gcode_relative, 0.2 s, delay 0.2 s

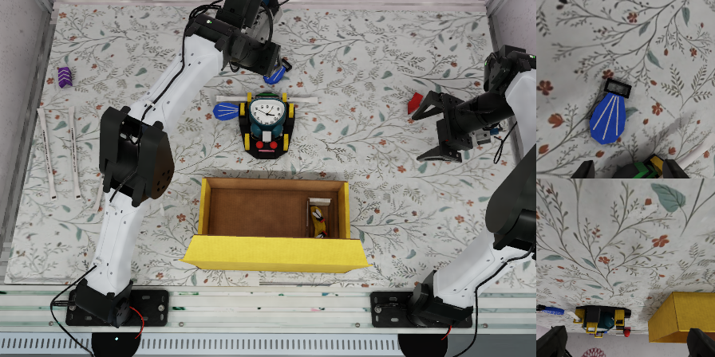R 340 -309 101, 0 52 -86, -100 0 0, 91. L 523 5 96, 35 -44 -82, -49 -84 24, 45. Camera -6 11 867, 31 -1 -95, 1 -100 1

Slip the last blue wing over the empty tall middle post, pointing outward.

T1 G91 G1 X0.0 Y0.0 Z0.0 A0.0 B0.0 C0.0 S91.0
T2 G91 G1 X3.1 Y-1.9 Z-11.2 A1.0 B-1.3 C-1.7 S45.4
